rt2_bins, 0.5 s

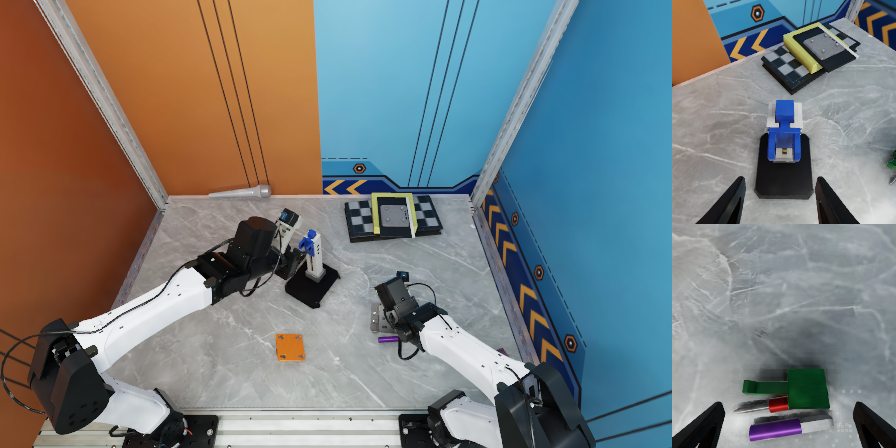R 251 -221 70, 49 -4 -87, -9 -100 -1, 91. L 351 36 232, 67 -44 -60, -55 -83 0, 50. Camera -126 -66 896, 64 0 -77, 0 -100 0

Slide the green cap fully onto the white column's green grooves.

0 134 131 110 132 121 128 2 128 128 128 128 128 128 116
